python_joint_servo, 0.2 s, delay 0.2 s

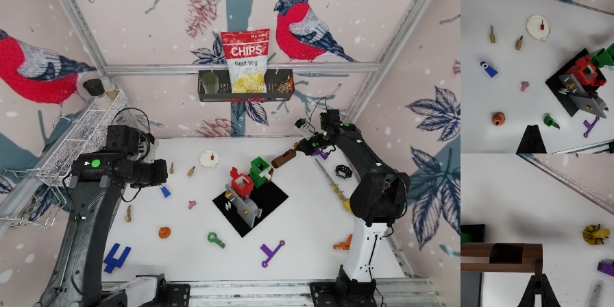R joints -1 122 114 -52 -21 -31, 528 -252 154, 46 36 -81, 59 -81 -3, 8. L joints 0 75 94 -78 13 -8, 288 270 300, 49 -22 -84, 0 -97 25, 0. Camera -51 62 798, 65 0 -76, -1 -100 -1
right.servo_j([-0.012, 2.136, 1.993, -0.909, -0.360, -0.547])
right.gripper.move(0.008)
left.servo_j([-0.002, 1.304, 1.632, -1.357, 0.224, -0.131])
left.gripper.move(0.000)

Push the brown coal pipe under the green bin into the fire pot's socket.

right.servo_j([0.032, 2.131, 1.966, -0.812, -0.366, -0.541])
right.gripper.move(0.000)
